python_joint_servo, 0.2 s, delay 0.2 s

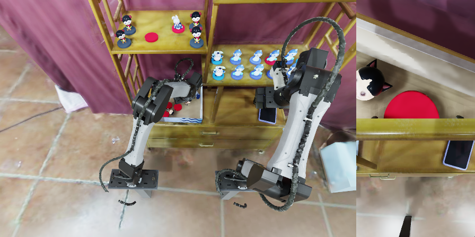R joints -23 64 91 -91 -10 -20, 197 -279 316, 46 0 -89, 0 -100 0, 93. L joints -33 127 86 -27 -30 -51, 452 34 19, 54 24 -81, 40 -92 -1, 62. Camera -196 17 839, 52 3 -85, 2 -100 -2
right.servo_j([-0.396, 1.119, 1.585, -1.587, -0.183, -0.354])
right.gripper.move(0.093)
left.servo_j([-0.576, 2.220, 1.503, -0.474, -0.515, -0.883])
left.gripper.move(0.062)

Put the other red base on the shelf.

left.servo_j([-0.568, 2.226, 1.511, -0.481, -0.519, -0.871])
left.gripper.move(0.052)
